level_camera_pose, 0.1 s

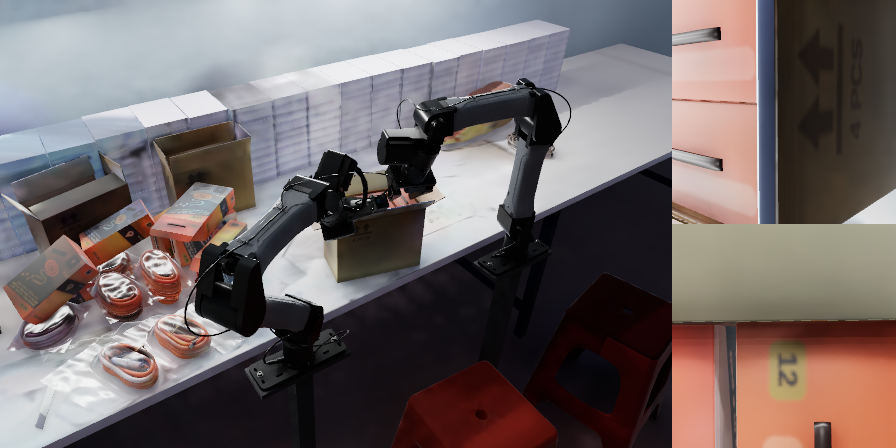R 155 697 1106, -20 90 38, 95 8 31, 53. L 8 685 983, 16 70 69, 23 66 -72, 2. Camera 884, 0 58 82, 100 0 0
R539674527480590538595508531053 L502671496516570569523566428002

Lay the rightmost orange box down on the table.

R540674528481590540595506531053 L502672496516572568523564427000
